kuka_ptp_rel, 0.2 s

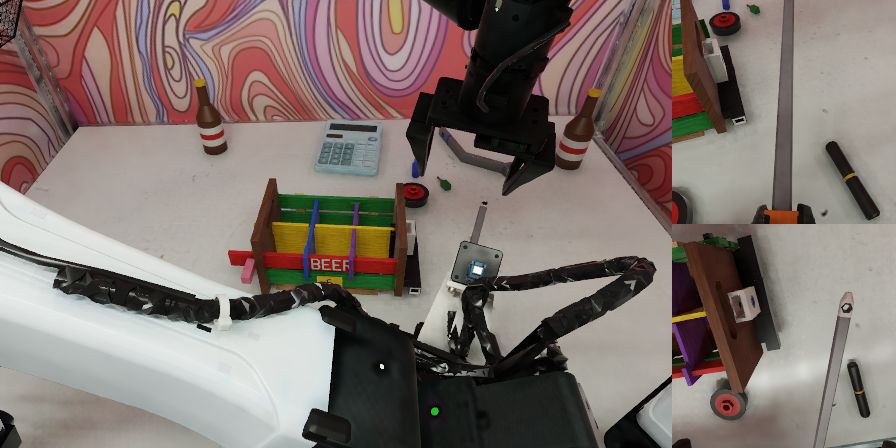R joints 31 87 92 -84 3 48, 252 -162 214, 16 4 -99, -30 -95 -9, 83. L joints -95 110 76 -27 -58 -53, 109 -131 130, 82 -32 -47, -39 -92 -5, 14. Camera -127 -34 495, 74 2 -68, 0 -100 -3

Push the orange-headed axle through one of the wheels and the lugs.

R: PTP_REL {A1 -1.46, A2 3.61, A3 2.59, A4 2.24, A5 0.49, A6 -1.49}
R: GRIP(84.3)
L: PTP_REL {A1 0.26, A2 -1.69, A3 -2.73, A4 3.52, A5 0.09, A6 3.47}
L: GRIP(0.0)
